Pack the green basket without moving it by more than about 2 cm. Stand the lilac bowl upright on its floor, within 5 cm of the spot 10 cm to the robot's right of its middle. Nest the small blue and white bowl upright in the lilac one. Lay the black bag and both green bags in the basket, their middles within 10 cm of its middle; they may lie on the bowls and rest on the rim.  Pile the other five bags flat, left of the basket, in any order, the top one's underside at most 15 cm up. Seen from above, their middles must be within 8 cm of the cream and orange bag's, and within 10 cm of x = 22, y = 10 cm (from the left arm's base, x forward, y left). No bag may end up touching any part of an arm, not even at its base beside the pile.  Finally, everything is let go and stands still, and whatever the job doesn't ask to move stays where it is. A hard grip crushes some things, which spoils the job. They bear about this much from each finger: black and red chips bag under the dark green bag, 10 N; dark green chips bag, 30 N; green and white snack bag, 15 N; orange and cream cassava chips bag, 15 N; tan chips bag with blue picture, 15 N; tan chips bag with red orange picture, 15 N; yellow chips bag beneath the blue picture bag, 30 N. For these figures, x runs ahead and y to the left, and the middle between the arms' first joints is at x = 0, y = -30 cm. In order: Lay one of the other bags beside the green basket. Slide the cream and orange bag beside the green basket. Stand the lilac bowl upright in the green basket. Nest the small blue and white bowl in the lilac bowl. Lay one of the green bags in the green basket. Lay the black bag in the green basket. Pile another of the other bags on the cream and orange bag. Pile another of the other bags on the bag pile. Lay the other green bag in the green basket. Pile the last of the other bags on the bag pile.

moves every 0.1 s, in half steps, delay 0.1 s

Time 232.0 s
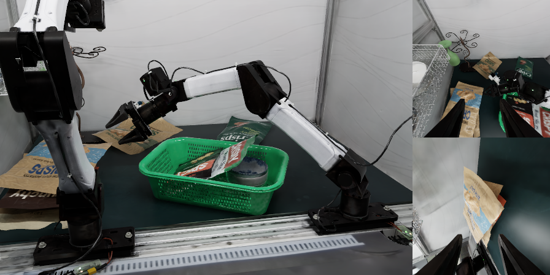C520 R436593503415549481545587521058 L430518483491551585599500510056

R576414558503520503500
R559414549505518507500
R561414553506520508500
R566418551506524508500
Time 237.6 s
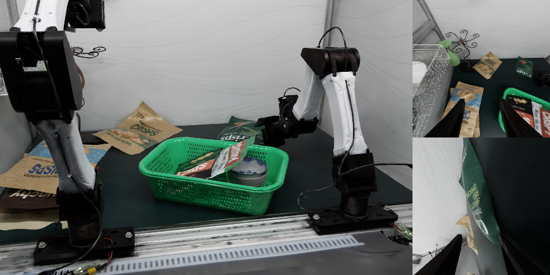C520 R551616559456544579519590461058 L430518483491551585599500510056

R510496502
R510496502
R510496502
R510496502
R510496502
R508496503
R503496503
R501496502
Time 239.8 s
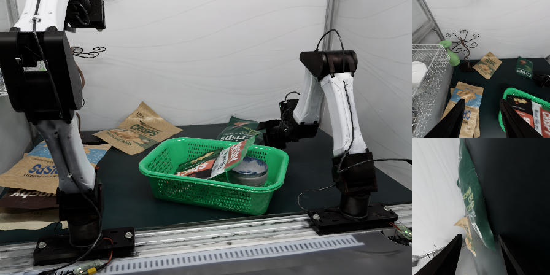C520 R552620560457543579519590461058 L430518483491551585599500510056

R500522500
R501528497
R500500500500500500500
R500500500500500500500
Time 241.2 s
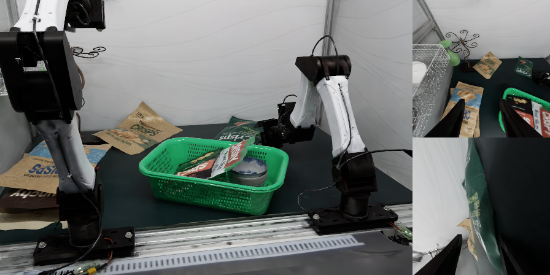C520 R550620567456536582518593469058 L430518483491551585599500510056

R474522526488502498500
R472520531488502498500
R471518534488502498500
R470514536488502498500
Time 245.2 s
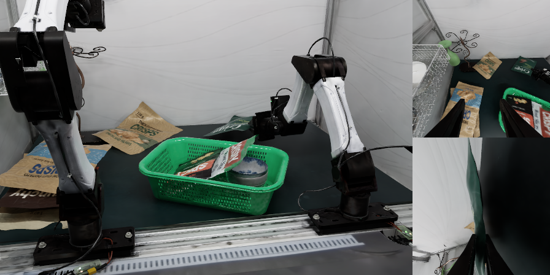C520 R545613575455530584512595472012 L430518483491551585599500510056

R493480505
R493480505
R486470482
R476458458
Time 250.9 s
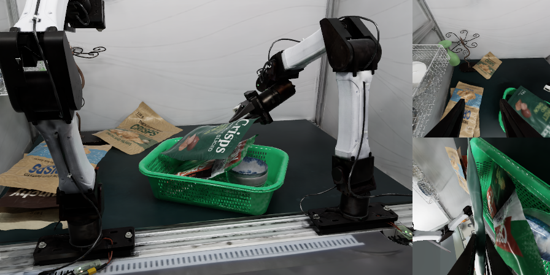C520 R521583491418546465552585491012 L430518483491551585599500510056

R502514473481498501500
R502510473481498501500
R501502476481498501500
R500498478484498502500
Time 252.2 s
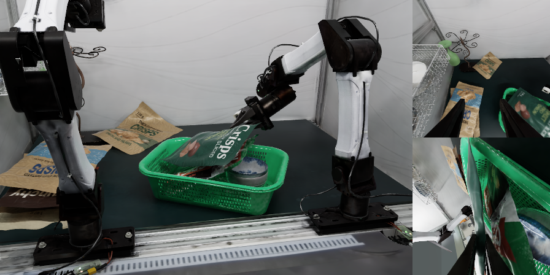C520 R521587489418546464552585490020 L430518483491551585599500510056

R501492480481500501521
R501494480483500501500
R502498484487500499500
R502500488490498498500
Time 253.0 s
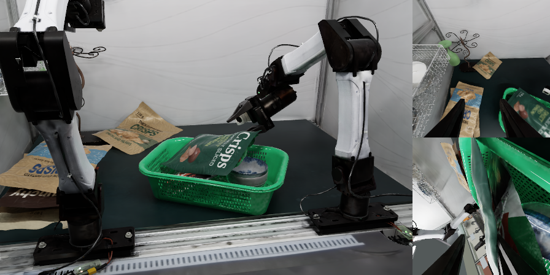C520 R521585487418542462551584484048 L430518483491551585599500510056

hold
hold
hold
hold
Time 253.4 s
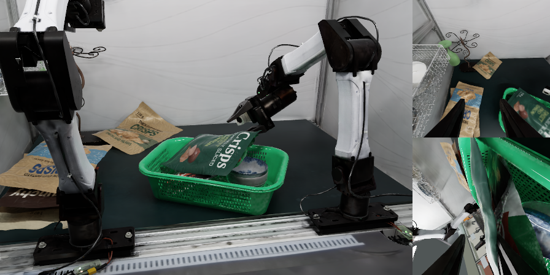C520 R521585487418542461551584483048 L430518483491551585599500510056

hold
R498504501
R499504503
R497500503
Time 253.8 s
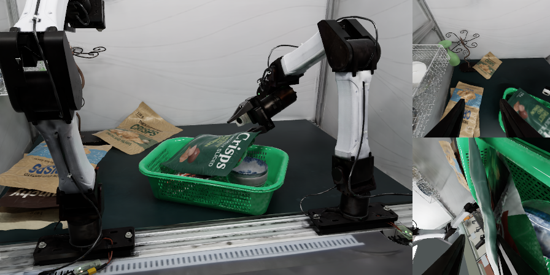C520 R521586486418542460552584483048 L430518483491551585599500510056

R498498505
R498498505
R500498504
R500500504
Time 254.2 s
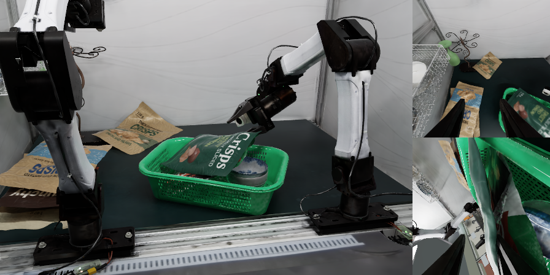C520 R521586486418542460552584483048 L430518483491551585599500510056

R500500504
R500500504
R500500504
R500500504
R500500504
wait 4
R512494519502510499500 L498524516500508506500
R525486535502520499500 L493546531502514514500
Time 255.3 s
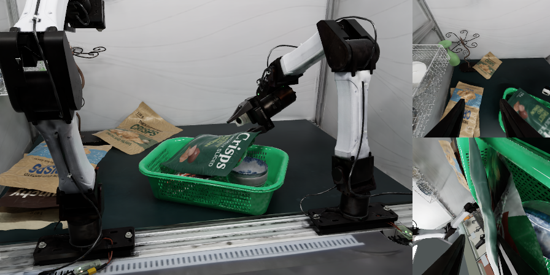C520 R521586486418542460551584483048 L430518483491551585599500510056

R530480546502524499500 L493566546501522523500
R531474550504528500500 L492564555505526528500
R527468545506526500500 L495552561510530530500
R515456557510528498500 L495546561515532531500
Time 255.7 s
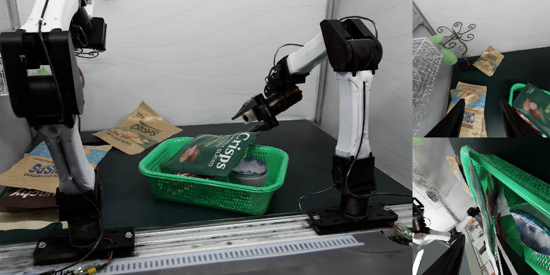C520 R525585493415542469550584477048 L428532489493555583600509502056

R507450569513530495500 L495542561515532531500
R500448578515532494500 L496540558517532530500
R498446585518536491500 L498538557516532533500
R499444591518540491500 L498542557513532531500
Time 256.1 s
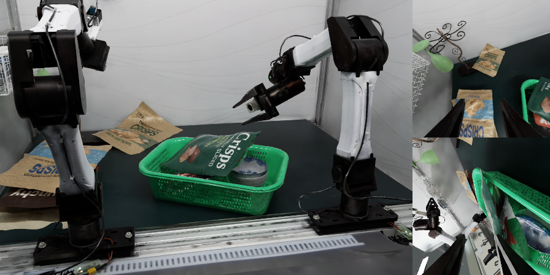C520 R526578501412543481547584473048 L427543496498553585597522489056

R500444595520542490500 L497544555513532531500
R500440600521544489500 L495546552511532532500
R501438601521546489500 L496548549511534532500
R501440592522544491500 L499540544510532530500
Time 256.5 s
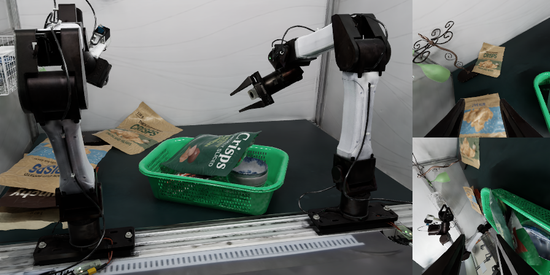C520 R524573512412548495547583471048 L426552503502552586592533478056

R501446582524548490500 L499544544512536534500
R504454572526554489500 L499550544512540539500
R504456557530558488500 L499558544510542541500
R505462543532560489500 L500560541509544544500
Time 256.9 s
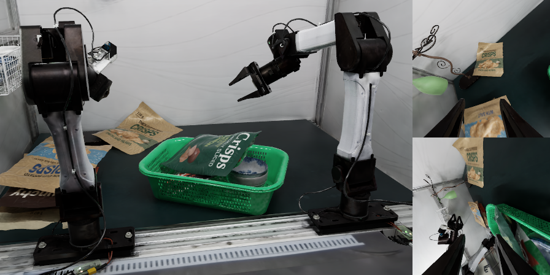C520 R524568524417553518546583467048 L425562510508551586579549463056

R509472537528556490500 L501556539509546544500
R512476540526552494500 L500554537510546546500
R514476540521540498500 L500556537509546544500
R514476533518530501500 L501562534509546544500
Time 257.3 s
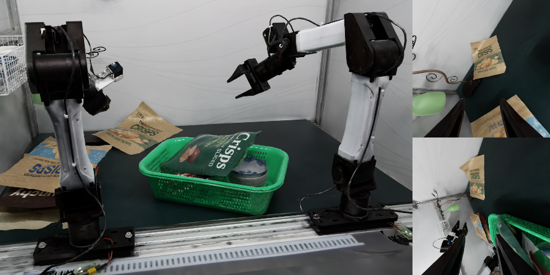C520 R524566526426556538545582466048 L424572515515552584558564450056

R513474525516520502500 L501564534509546544500
R509474518514514503500 L501566534508546544500
R507474512514512503500 L499564544507546543500
R506474510512510504500 L497562555508544540500
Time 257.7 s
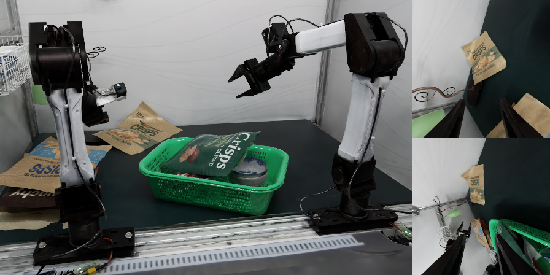C520 R525567528430556544544582464048 L423584521520555581533574441056

R506472510512510504500 L495536550509534531500
R506474510512510504500 L493520561511532528500
R506472510512510504500 L493512568513530525500
R506472508512510504500 L492524581511530526500
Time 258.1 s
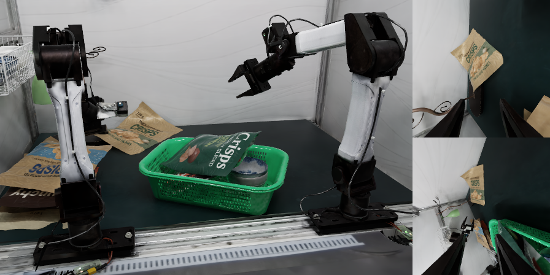C520 R525567528430556544544582464048 L422593529524559577511578438056

R506474508512510504500 L497524555505524517500
R506472508512508504500 L501530554502524516500
R504472509513508505500 L501528560504524516500
R504472509514508503500 L498538574502526516500
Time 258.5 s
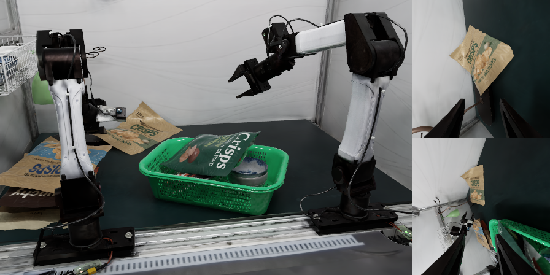C520 R525567528430556544544582464048 L419597540524559577496580440056

R506472508514508503500 L503540555498522512500
R506472508514508503500 L511548537497518508500
R506472508514508503500 L515550522496516506500
R506474508514508503500 L515552522497516503500
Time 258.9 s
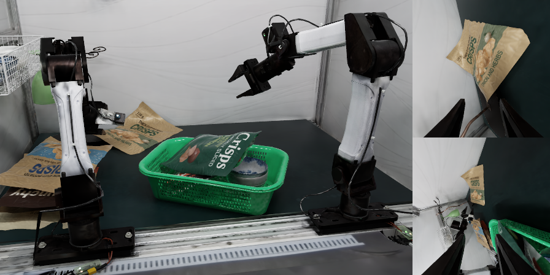C520 R525567528430556544544582464048 L416602549525560576485580442056

R506472508514508503500 L513548521497514503500
R504476509512508504500 L513538516498510501500
R503482507510506502500 L513528512502508499500
R503486507508506503500 L515522509502508499500
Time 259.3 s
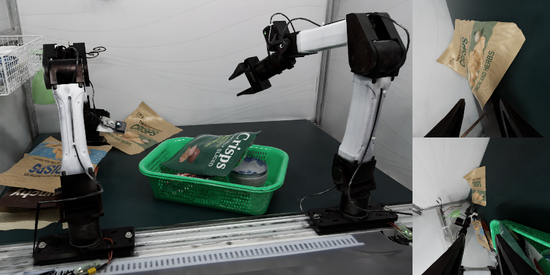C520 R525565528430555546543583466048 L416609551526562574481578441056

R502488506508506503500 L514524507501508497500
R502486506508506503500 L514530503498506496500
R502486506508506503500 L513532501498506496500
R502484506508506503500 L515534500498506496500
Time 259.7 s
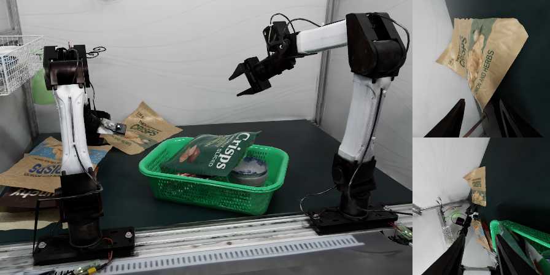C520 R525565528430555546543584466048 L416611552526561575479579443056

R502484506508506503500 L516530498496506495500
R502486506508506503500 L516530496496506495500
R502484506508506503500 L517526493494506496500
R502484506508506503500 L517526493496506495500
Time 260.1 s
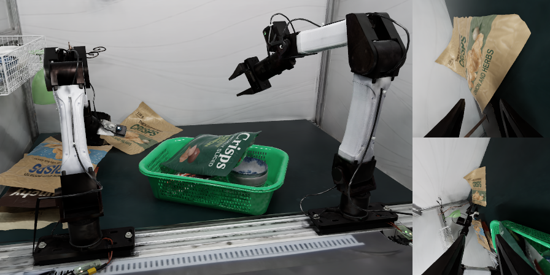C520 R525565529430555546543584466048 L416612553525560576479580444056

R502484506508506503500 L517526493493506494500
R502484506508506503500 L517526493493506494500
R502484506508506503500 L518526492493506494500
R502484506507506501500 L518526492493506494500
R502484506507506501500 L517526493493506494500
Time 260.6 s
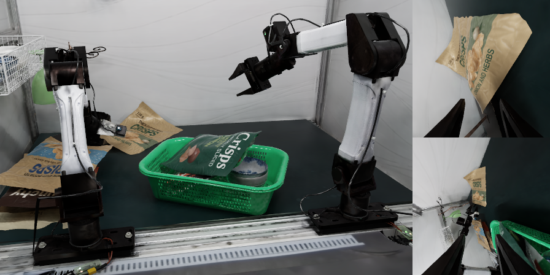C520 R525565529430554547543584466048 L416612553525560576479580444056

R502486504505504502500 L517526493493506494500
R502488504505504502500 L517526493493506494500
R502488504505504502500 L518526492493506494500
R502488504505504502500 L517526493493506494500
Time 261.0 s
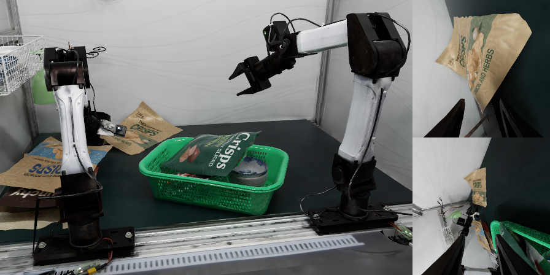C520 R525565529431554547543584466048 L416612553526560576479580444056

R502488504505504502500 L517522493494506496500
R502488504505504502500 L515516494496506495500
R502490504 L515514494496504495500
R501496502 L515514494496504495500
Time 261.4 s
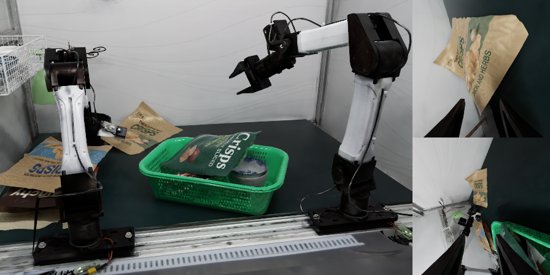C520 R525564529431553549542585467048 L416613553526561575479580443056

L513514495496504495500
L512514493496504495500
L512514493496504495500
L512514493496504495500
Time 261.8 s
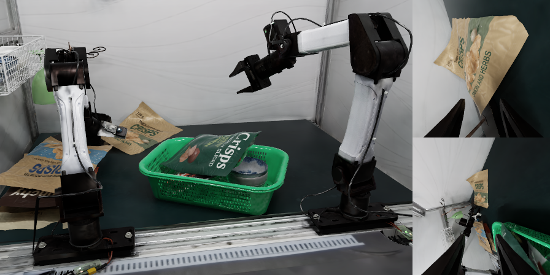C520 R525563529431553550541585467048 L417613553526561575479580443056

L512514493496504495500
L512514493496504495500
L510514494496504495500
L510514494496502495500
L507512495
L507510495
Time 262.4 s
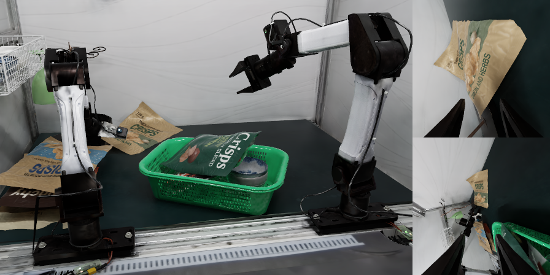C520 R525563529431553550541585467048 L417614553528560575479580443056

L505508496
L504510494
L504516494
L504522494
L504522494
L503522497
L504520498
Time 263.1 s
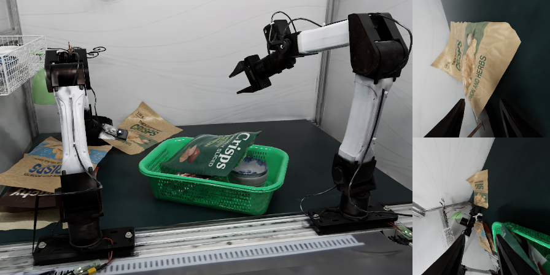C520 R525563529431553550541585467048 L418616552529561574479579442056

L502516499
L504518498
L504520498
L502518499
